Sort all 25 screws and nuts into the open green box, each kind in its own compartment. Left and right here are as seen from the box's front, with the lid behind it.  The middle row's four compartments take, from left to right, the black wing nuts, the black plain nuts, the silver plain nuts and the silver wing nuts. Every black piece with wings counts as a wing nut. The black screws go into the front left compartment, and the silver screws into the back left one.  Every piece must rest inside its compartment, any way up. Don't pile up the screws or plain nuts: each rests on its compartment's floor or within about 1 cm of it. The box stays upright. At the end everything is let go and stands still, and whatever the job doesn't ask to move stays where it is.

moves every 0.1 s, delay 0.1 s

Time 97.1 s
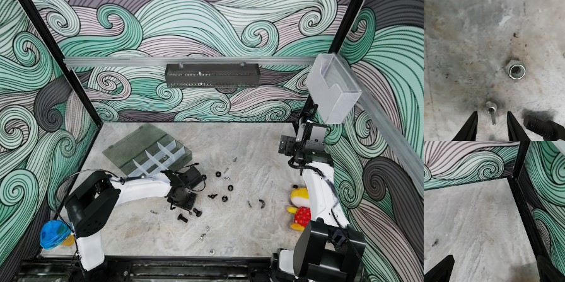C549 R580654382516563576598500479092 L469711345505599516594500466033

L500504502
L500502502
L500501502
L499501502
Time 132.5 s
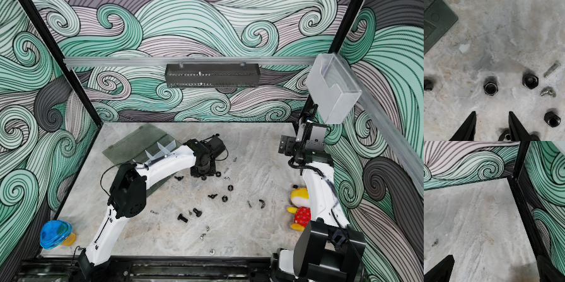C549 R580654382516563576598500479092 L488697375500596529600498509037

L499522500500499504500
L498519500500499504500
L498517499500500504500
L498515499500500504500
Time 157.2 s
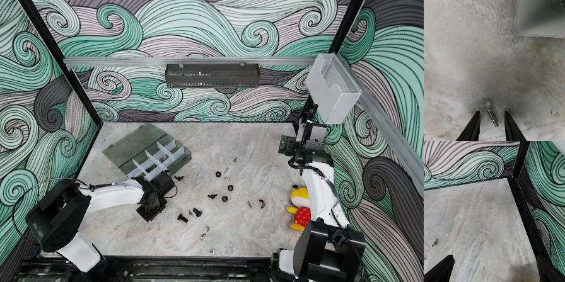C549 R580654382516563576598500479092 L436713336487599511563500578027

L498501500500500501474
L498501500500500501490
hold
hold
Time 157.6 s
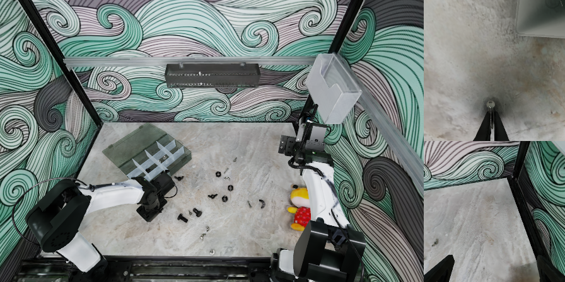C549 R580654382516563576598500479092 L436713336487599511563500578004

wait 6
L499489500
L499477499
L498456501
L499437506
L490432520501500496498
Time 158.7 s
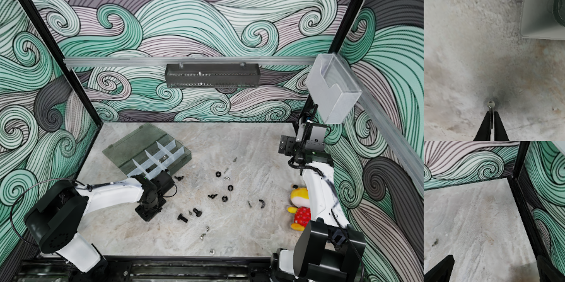C549 R580654382516563576598500479092 L436705337486598510563501578004

L477439528499501497498
L469459529495503498498
L472472525494506497498
L479482523493508496498
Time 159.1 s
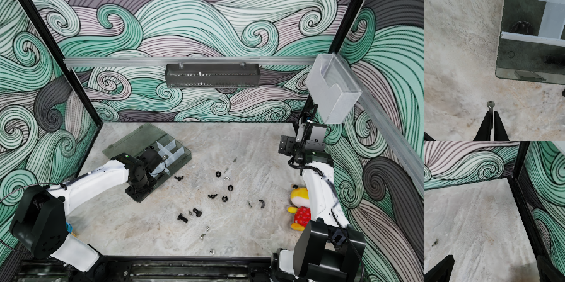C549 R580654382516563576598500479092 L428691348487599512558498581004

L481488525494508495498
L483489530495508494498
L484490532497508494498
L484491533497507494498
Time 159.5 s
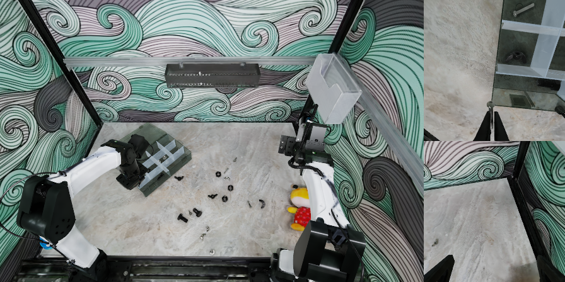C549 R580654382516563576598500479092 L419689358489599506559502581004

L484491533498507493498
L484492533498507493498
L483491534498507493498
L485492533498507493498
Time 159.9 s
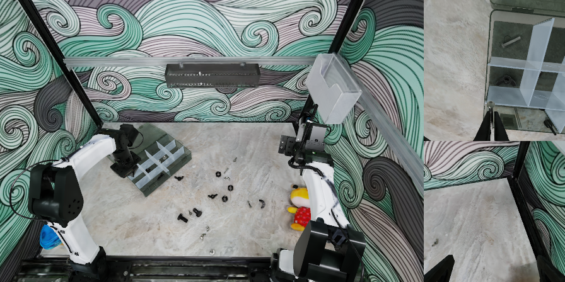C549 R580654382516563576598500479092 L410689369492600503560503580004

L487492530498506494498
L492492521499505494498
L497497514499505495498
L501501509499505495498
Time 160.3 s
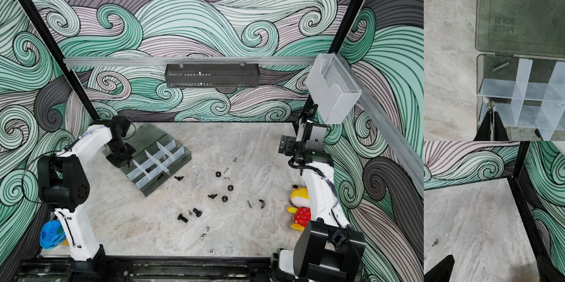C549 R580654382516563576598500479092 L403690379495600501562502579004

L502504509500504496498
L502503510501503496498
L502501511502503496498
L503499513503503496498
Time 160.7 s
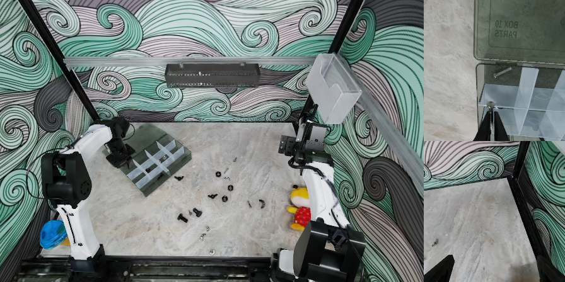C549 R580654382516563576598500479092 L402693380496600497563505578004

L503498514504503496498
L503498514504502496498
L503498514504502496498
L504496513504502496498
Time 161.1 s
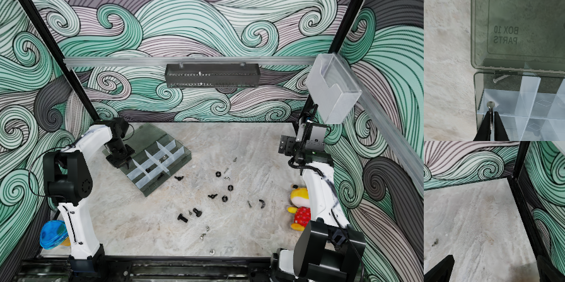C549 R580654382516563576598500479092 L401695381497600496563505577004

L506495512504502496498
L507493510504502497498
L506492510504502497498
L506492509504502497498
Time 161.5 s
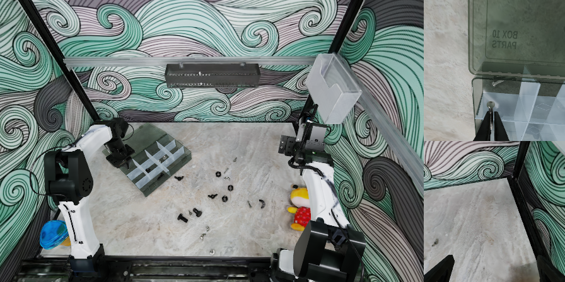C549 R580654382516563576598500479092 L400696382498600496564505577004

L506492509504502497498
L506492509504502497498
L506493509504502497498
L506493509504502497498
L506493509504502497498
L506493508504502497498
L506493508504502497498
L506493507504501497498
L506493507503501498498
L505493506503501498498
L505493506503501498498
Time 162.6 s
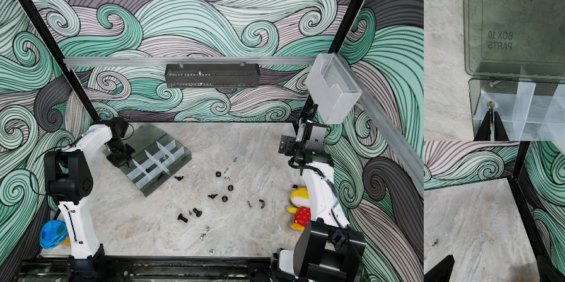C549 R580654382516563576598500479092 L401696383498600497564503577004

L505494505503501498498
L505494505503501498498
L505494505503501498498
L505494505502501498498
L505494504502501498498
L504494504502501498498
L504495503
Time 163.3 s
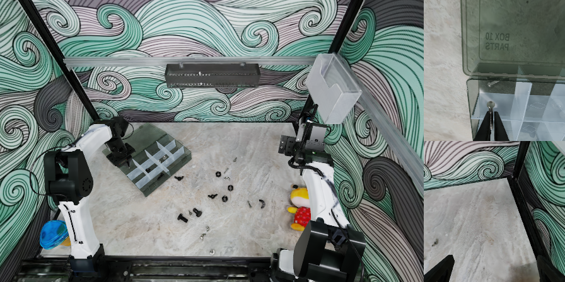C549 R580654382516563576598500479092 L401696383499600498564502577004

L504495503
L504495503
L501502505
L498509507501502499498
L498518506
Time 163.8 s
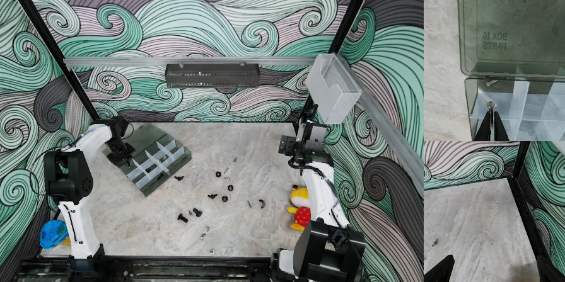C549 R580654382516563576598500479092 L401696384500600499565501576004

L498524504
L499524502
L499523500
L499521499
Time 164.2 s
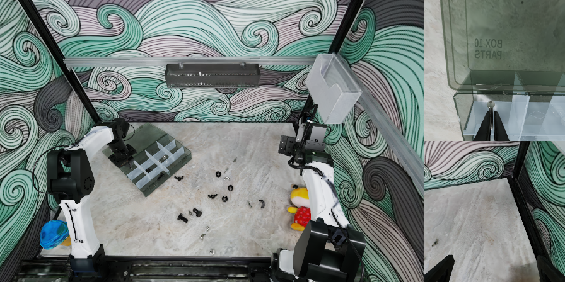C549 R580654382516563576598500479092 L401701385500600499566500576004

L499519499
L499517498
L499516498
L499517497
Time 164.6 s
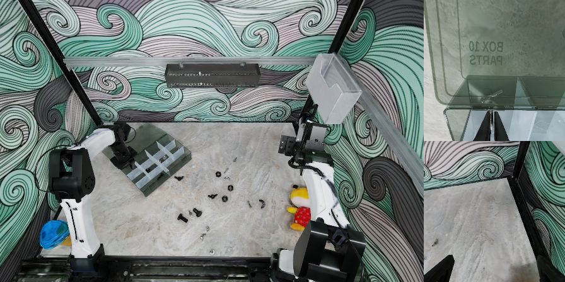C549 R580654382516563576598500479092 L401704385500600500566500575004

L499517497
L499514496
L499511496
L499508496
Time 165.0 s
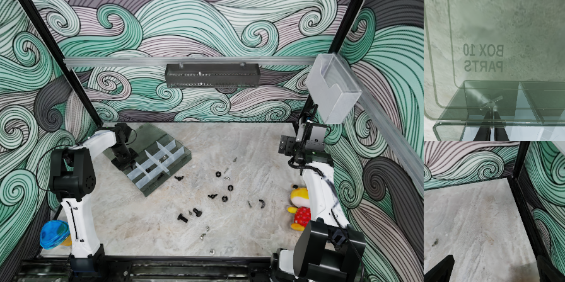C549 R580654382516563576598500479092 L401707385500600500566500575004

L499507496
L499507495
L499507495
L499507495
L499507495
L499507495
L499507495
L499507495
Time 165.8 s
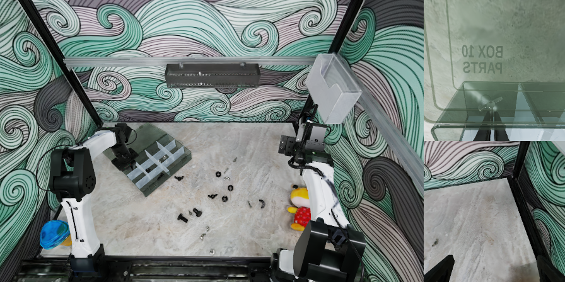C549 R580654382516563576598500479092 L401708385500600500566500575004

L499505497
L500502499
hold
hold
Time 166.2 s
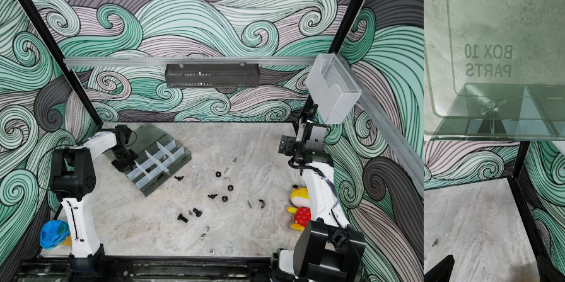C549 R580654382516563576598500479092 L401709385500600499566501576004

hold
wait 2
L500500500501500500514
L500500500501500500508
L500500500500500500505
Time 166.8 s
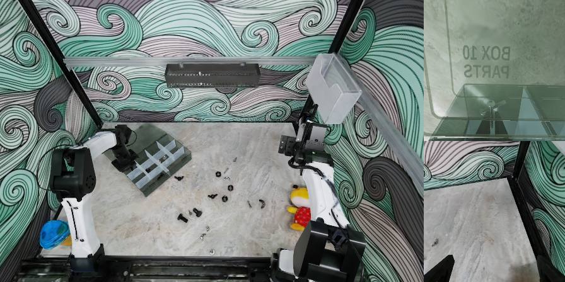C549 R580654382516563576598500479092 L401709385500600499566501576014

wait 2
L500498501
L500498500
L500486500
L500474500
L500453501
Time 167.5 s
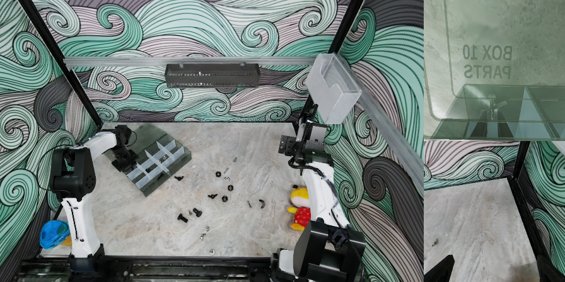C549 R580654382516563576598500479092 L401708384500600498566501576012

L500436501
L512433497503498501500
L525437490503496502500
L537456484503493503529
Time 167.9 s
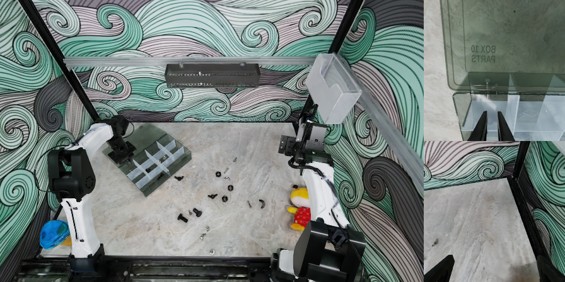C549 R580654382516563576598500479092 L401696387500600500565500576012

L546473485504492505529
L546486488505490506517
L541493489506487506500
L538494493508486507500
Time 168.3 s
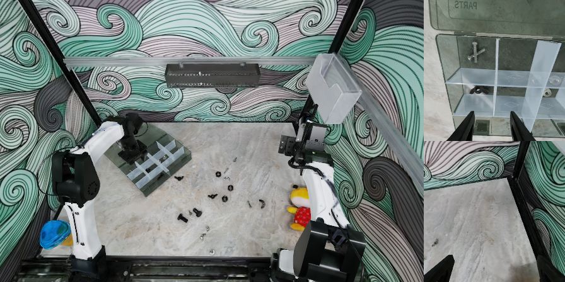C549 R580654382516563576598500479092 L417691382497600500563501578040

L538492496510486507500
L539489498511486507500
L540490497511486506500
L538492497510486506500
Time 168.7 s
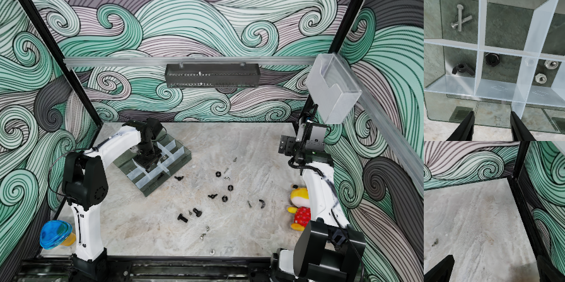C549 R580654382516563576598500479092 L431692380492600504556501583041

L538494498509486507500
L539496499509486507500
L540499499508486508500
L538502494506486508500
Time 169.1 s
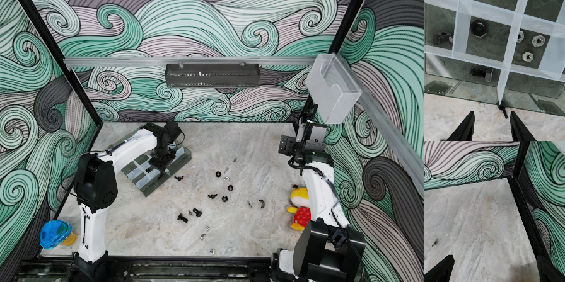C549 R580654382516563576598500479092 L446692378487599511548497587041

L536502494505486509500
L531500493504486509500
L520498494504489508500
L506504494502491508500
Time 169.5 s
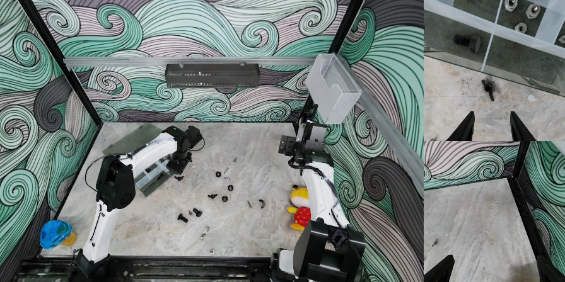C549 R580654382516563576598500479092 L461694377481597513540495591041

L495509495500492508500
L494513498499494507500
L495512499499495506500
L495508499500496505500
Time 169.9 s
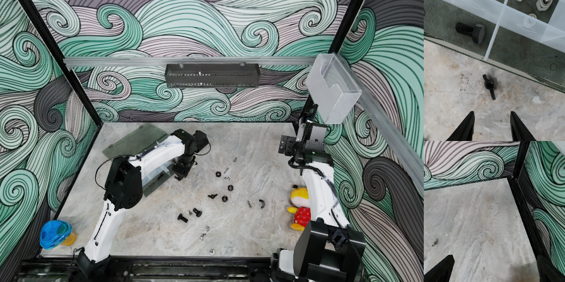C549 R580654382516563576598500479092 L462699376476597511535498594041

L496504500501497505500
L496503501501497504500
L496505501501498505500
L496506501500498505500
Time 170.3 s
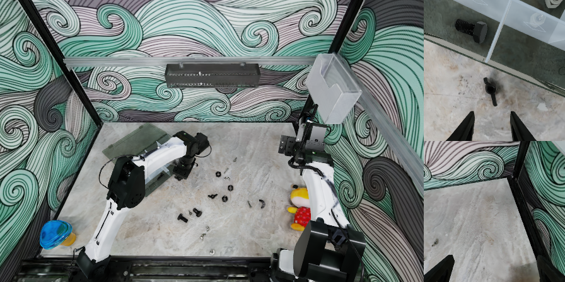C549 R580654382516563576598500479092 L462702376474596509533500594041

L497504501501498504500
L497500501501498503500
L497497500502498503500
L497496500502499503500
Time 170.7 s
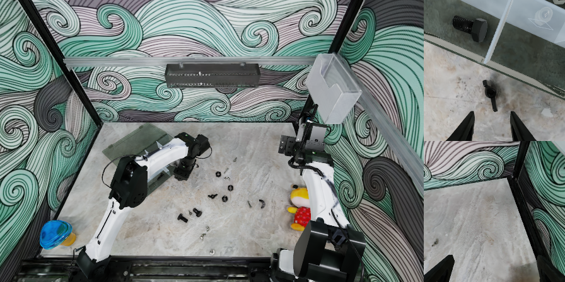C549 R580654382516563576598500479092 L462704376473596508533501595041

L497496500502499503500
L496496500502499503500
L496496501502499503500
L496496500502499503500
L497496500502499503500
L497496500501499503500
L496496500501499503500
L496496501502499503500
L497496500501499503500
L497496500501499503500
L497496500501499503500
L496496499501499503500
L496497499501499503500
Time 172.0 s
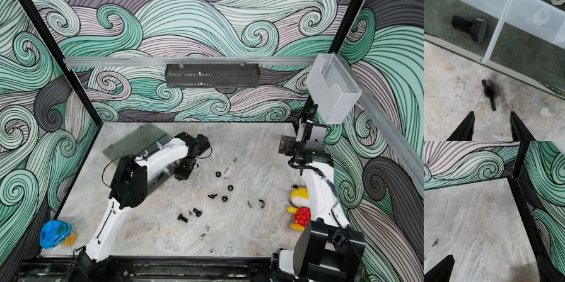C549 R580654382516563576598500479092 L462704376473596508532501595041

L496497499501499503500
L496497499501499503500
L496497499501499503500
L496497499
L496497499
L496497499
L496498499
L497498499
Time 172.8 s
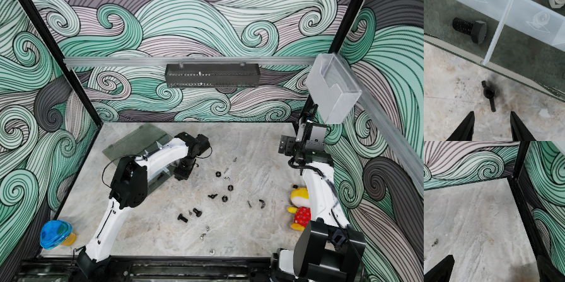C549 R580654382516563576598500479092 L462704376472596509532500595041

L497498499
L498498499
L498498499
L498498499
L496505499
L495511500
L494516500
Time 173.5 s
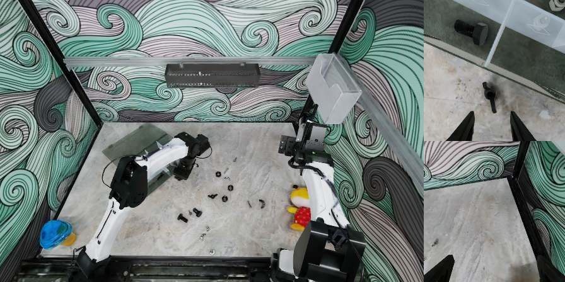C549 R580654382516563576598500479092 L461704376471595509531501595041

L495516500500499501500
L496513501
L496512502
L495512502
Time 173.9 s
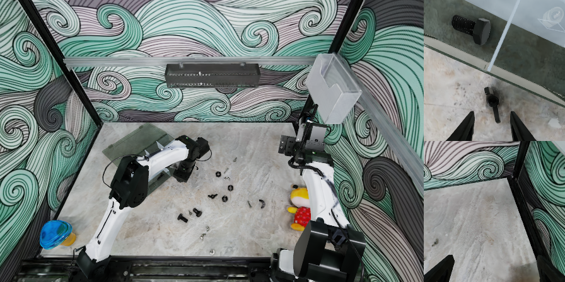C549 R580654382516563576598500479092 L461708375471595508531501595041

L495512502
L495512502
L495510501
L496508500
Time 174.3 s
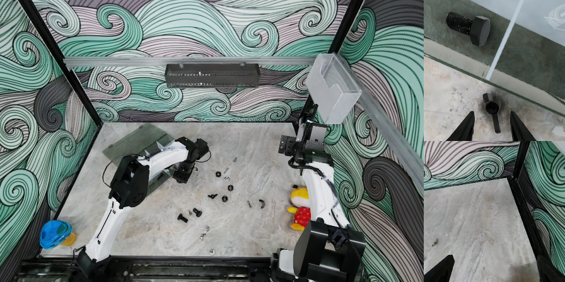C549 R580654382516563576598500479092 L460711376471595508531501595041

L497506500
L497505500
L496504500
L496504500
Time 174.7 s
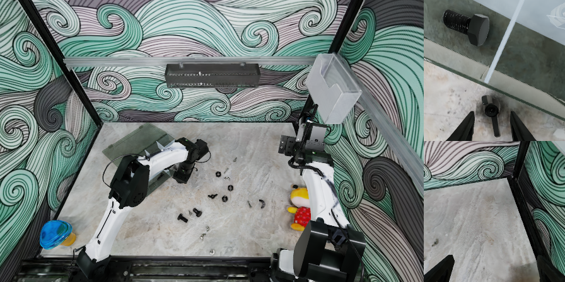C549 R580654382516563576598500479092 L460711376472595509530500595041

L496504499
L496504499
L496504499
L496504499
L496504499
L497503500
L498501501
L498501501
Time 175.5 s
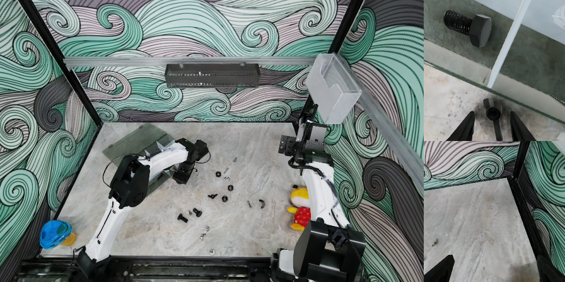C549 R580654382516563576598500479092 L459712376471595508530501595041

hold
L499501501501499500460
L499500500500499500460
L499500500500500500482
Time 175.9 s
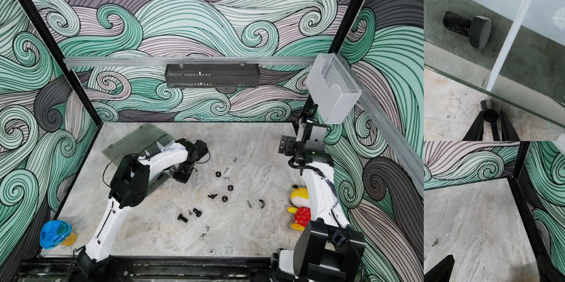C549 R580654382516563576598500479092 L459712376471595508530501595019

L500500500500500500484
L500500500500500500484
L499500500500500500484
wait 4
L500488500501500500490
L500475500502500499490
L500455500504501498490
L500434500505502497490
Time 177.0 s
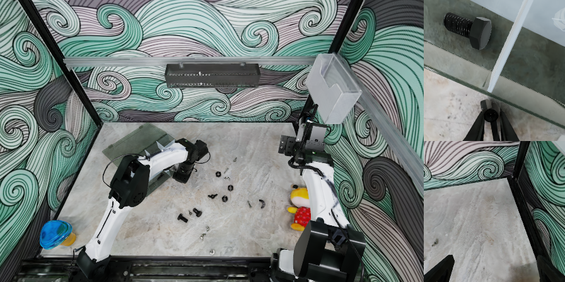C549 R580654382516563576598500479092 L459712375470595508530502595018

L495418502506504493490
L496429503506504493490
L488432499504505493490
L477457495498508492490
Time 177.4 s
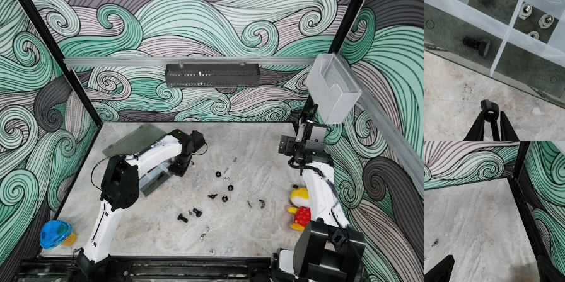C549 R580654382516563576598500479092 L457696377474596513532496595018

L467473492493512490490
L467482491493512490490
L469486495493514488490
L474488497493517487490
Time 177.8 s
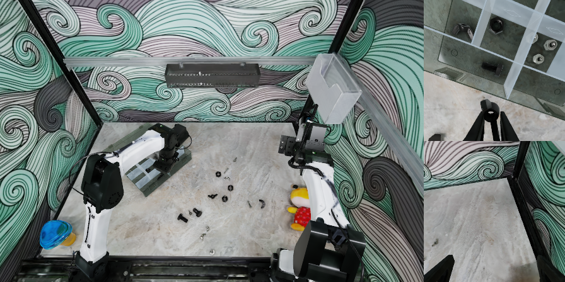C549 R580654382516563576598500479092 L444691375478597506537502593018

L480488497494517487490
L478487496494518487490
L474487496493518487490
L478486496494516488490
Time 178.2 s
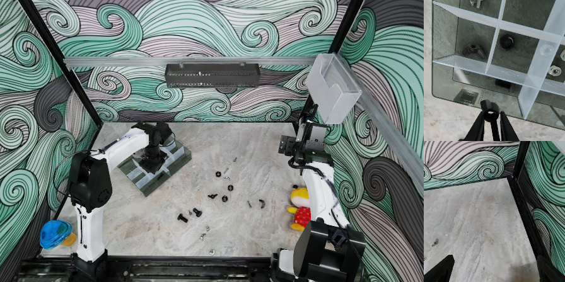C549 R580654382516563576598500479092 L433692373487599498549509587018

L476487495493517489490
L477487491492517490490
L478487490492516491490
L486487491494513492490
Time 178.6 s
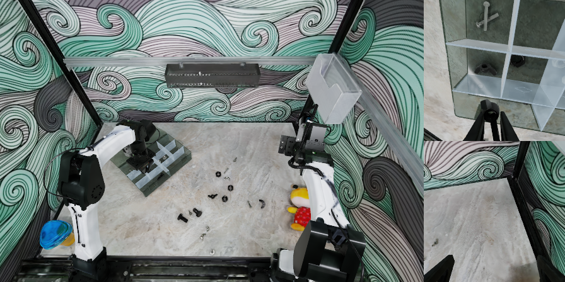C549 R580654382516563576598500479092 L422692373493599490560512579018

L491491493496511493490
L495494495497510494490
L495497496497508495490
L496498495497507495490
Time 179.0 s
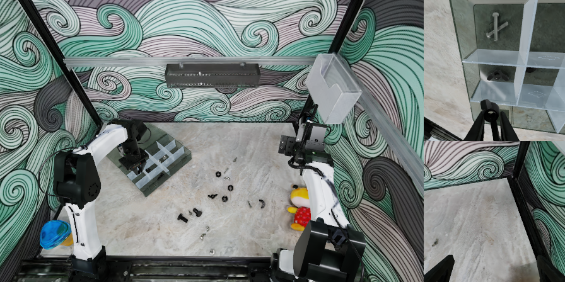C549 R580654382516563576598500479092 L416692372496599485568513572018

L495500495496505496490
L496501495496505496490
L498502495496505496490
L498503496496504496490
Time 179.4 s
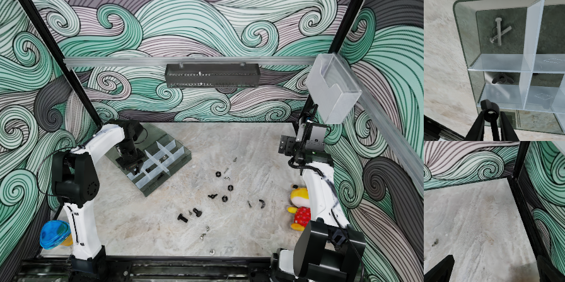C549 R580654382516563576598500479092 L413693372497599484571514569018

L498502496496504496490
L501501496497503497490
L503499496498502497490
L505498496498501497490
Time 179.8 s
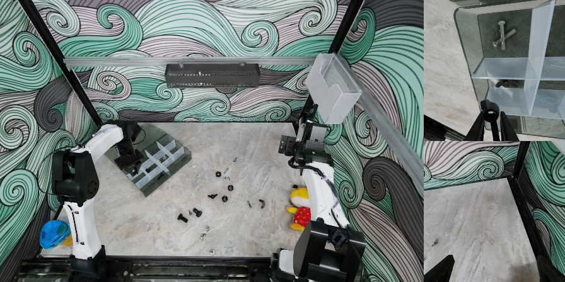C549 R580654382516563576598500479092 L412694372497598482573515567018

L505498496498501497490
L505497497499500497490
L505497497
L505497497
L505497497
L505497498
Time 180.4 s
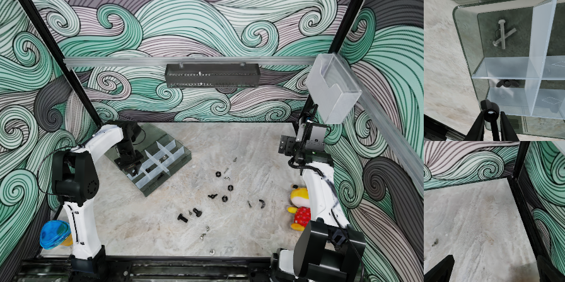C549 R580654382516563576598500479092 L412694371497598481573515566018

L504497498
L504497498
L504497498
L504497498
L503497498
L503497498
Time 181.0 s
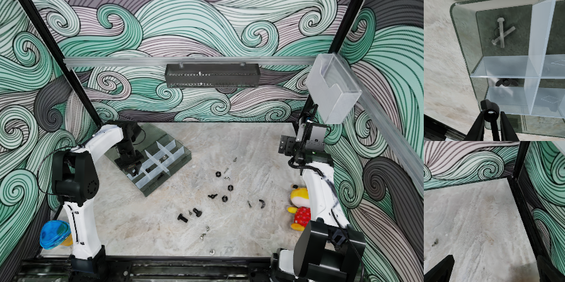C549 R580654382516563576598500479092 L412694371498598481573514566018

L503497498
L503497498
L503497499
L502497499
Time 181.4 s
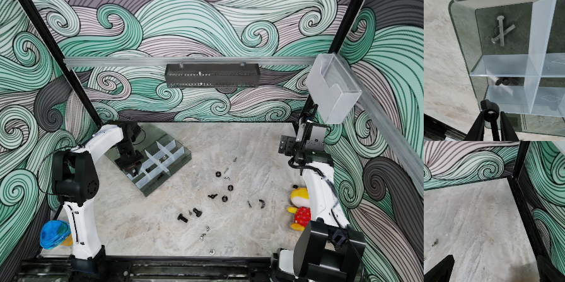C549 R580654382516563576598500479092 L412694371499598481573514566018

L502497499
L502497500
L502497500
L502497500
L502497500
L501497500
L502507500
L502514501
L503519501
L502519504
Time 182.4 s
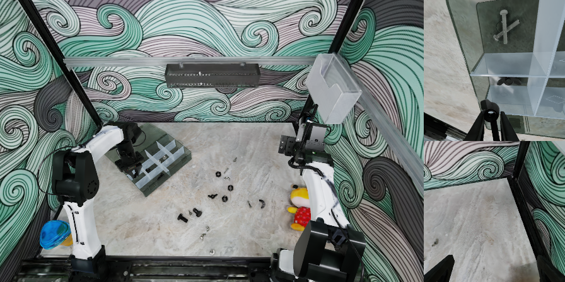C549 R580654382516563576598500479092 L412696369499598478573515566018

L502518507
L502517507
L502516507
L502515506
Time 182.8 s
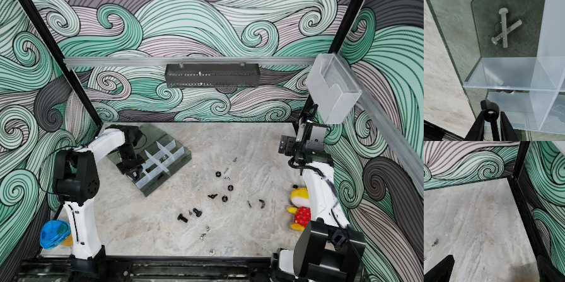C549 R580654382516563576598500479092 L413701369499598479573515566018

L502514505
L502514505
L502512504
L502509504
